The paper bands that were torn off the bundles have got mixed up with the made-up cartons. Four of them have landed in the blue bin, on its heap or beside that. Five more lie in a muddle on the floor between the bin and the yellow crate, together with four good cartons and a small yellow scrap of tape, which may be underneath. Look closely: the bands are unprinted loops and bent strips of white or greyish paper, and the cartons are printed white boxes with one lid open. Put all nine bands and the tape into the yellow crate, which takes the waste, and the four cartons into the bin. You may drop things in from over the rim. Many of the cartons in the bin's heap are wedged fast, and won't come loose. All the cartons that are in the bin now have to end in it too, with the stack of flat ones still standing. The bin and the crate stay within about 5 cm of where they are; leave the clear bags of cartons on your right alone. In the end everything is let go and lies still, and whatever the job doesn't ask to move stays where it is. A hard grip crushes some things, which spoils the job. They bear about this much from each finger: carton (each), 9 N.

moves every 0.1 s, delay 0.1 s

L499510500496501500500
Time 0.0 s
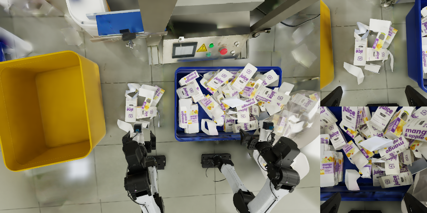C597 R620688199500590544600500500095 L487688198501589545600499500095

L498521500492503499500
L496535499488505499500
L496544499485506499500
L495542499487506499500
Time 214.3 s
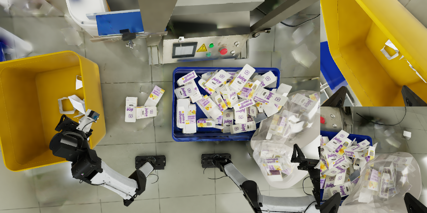C597 R670662187518564574598480494095 L418680215451576543549565442084

L543492490491505500500
L542490486492505501500
L543491486491504501500
L549492486490505500500
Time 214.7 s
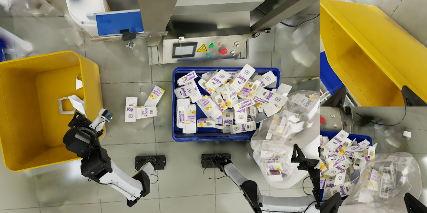C597 R670662187518564574598480494095 L430679215455579541545560434084

L542493487491505500500
L540495485492504500500
L540496485492503500500
L546496484491504500500
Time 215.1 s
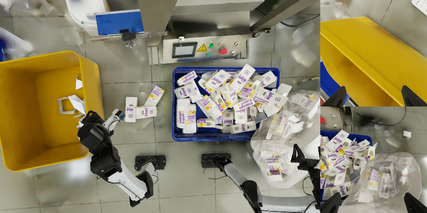C597 R670662187518564574598480494095 L443680216459583538539553425084

L539497486492503500500
L537503484491503499500
L536508483490503499500
L541512483489504499500
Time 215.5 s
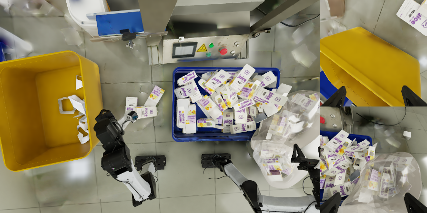C597 R670662187518564574598480494095 L455683216464587534534546418084

L534507484492504500500
L531509484492503500500
L530512484492503500500
L533518484490504500500
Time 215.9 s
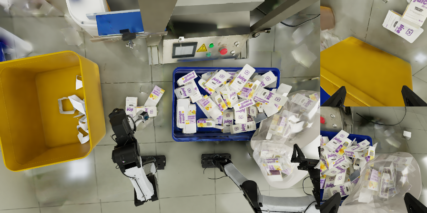C597 R670662187518564574598480494095 L466689216468590529529538412084

L527512486492504500500
L524514487493504500500
L523517487492504500500
L527524487490505500500
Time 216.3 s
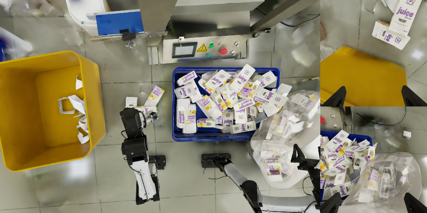C597 R670662187518564574598480494095 L475697214472594522523528407084

L522515491493504500500
L519516492495504501500
L519520492495503501500
L523529491492504500500
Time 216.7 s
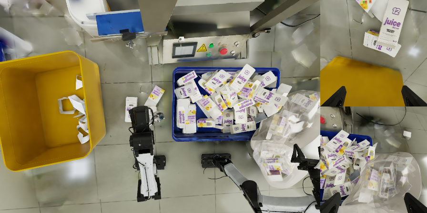C597 R670662187518564574598480494095 L483706214475596515518520404084

L519518493495504500500
L514518494495504500500
L511520494494504500500
L512524493492505500500
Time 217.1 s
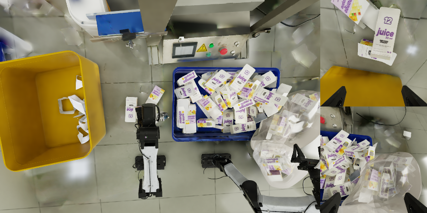C597 R670662187518564574598480494095 L488714213476596511513515402084

L513523494492506499500
L511520495492505499500
L507517494492505499500
L504513494493505500500
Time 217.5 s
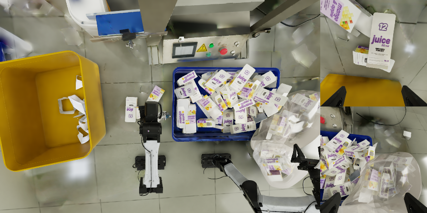C597 R670662187518564574598480494095 L491721214477597507510509401084

L503511492493505500500
L502510492493505500500
L502510491493505499500
L502511491492505499500
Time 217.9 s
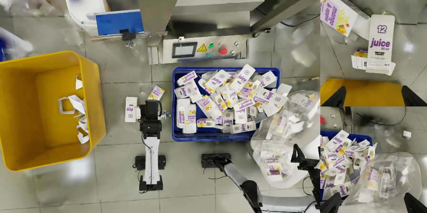C597 R670662187518564574598480494095 L491724214478597505506507400084

L502511490492504499500
L502507491493504500500
L502504490494503500500
L501501490495502500500
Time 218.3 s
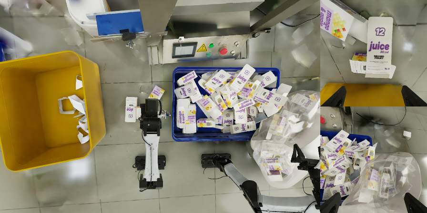C597 R670662187518564574598480494095 L492727214479598503504504400084

L501501490495502500500
L501501490495502500500
L501501489495502501500
L501501490495501501500
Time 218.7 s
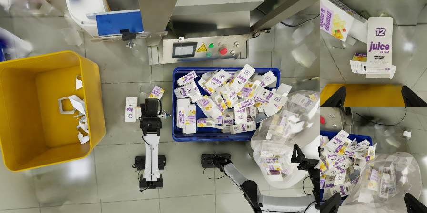C597 R670662187518564574598480494095 L492727214479598503503504400084

L501500490496501501500
L499499493497500501500
L500499496
L499499498
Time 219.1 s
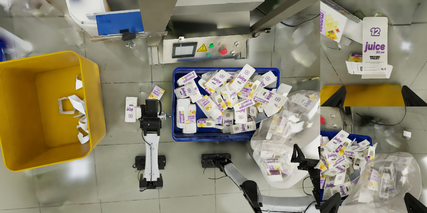C597 R670662187518564574598480494095 L492727212479598499503500400084

hold
hold
hold
L497510500502501500500
L495520500502502500500
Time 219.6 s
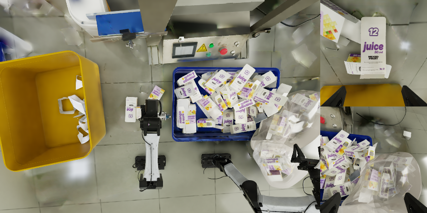C597 R670662187518564574598480494095 L492728211479598498503499400084

L491530501504503500500
L490529507508503500500
L490517512510502500500
L491512516510501500500
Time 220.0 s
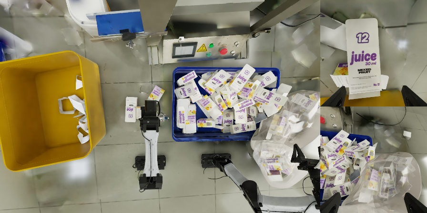C597 R670662187518564574598480494095 L490741207479598494500494400084

L492509517510501500500
L492512513508500500500
L492510510507500500500
L493507511506500500500
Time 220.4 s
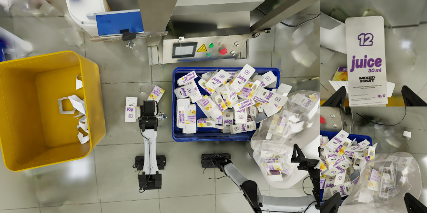C597 R670662187518564574598480494095 L489745209479598498498498400084

L494507510506500500500
L494507509505499500500
L494508507504499500500
L493508507503499500500
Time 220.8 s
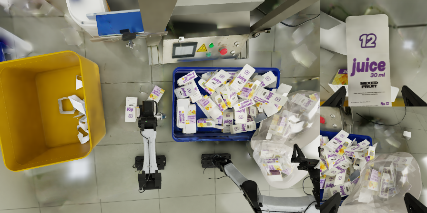C597 R670662187518564574598480494095 L488747210479598501498500400084

L494509507503499500500
L494509506
L495507505
L495504505
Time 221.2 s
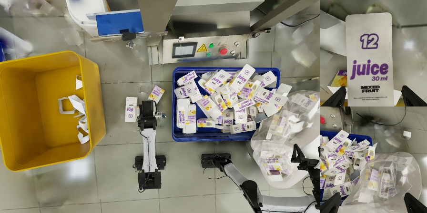C597 R670662187518564574598480494095 L488749210479598501498501400084

L496503505
L496503504
L496503504
L496502503
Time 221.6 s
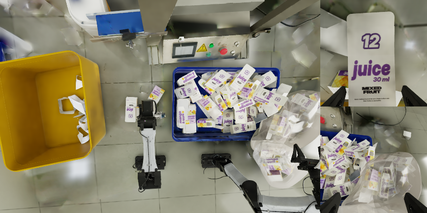C597 R670662187518564574598480494095 L487749211479598502498502400084

L498502502
hold
hold
hold
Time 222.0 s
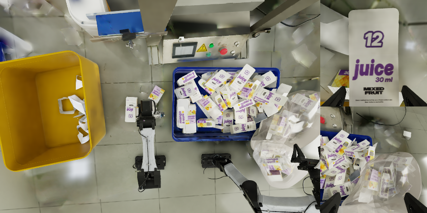C597 R670662187518564574598480494095 L487750211479598503499503400084

hold
L500500500500500500481
L500500500500500500481
L500500500500500500490
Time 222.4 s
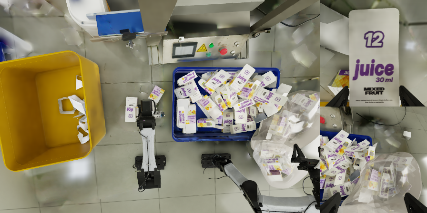C597 R670662187518564574598480494095 L487750211479598503499503400068

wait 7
L500487500
L501474500
L500457500
L500444502
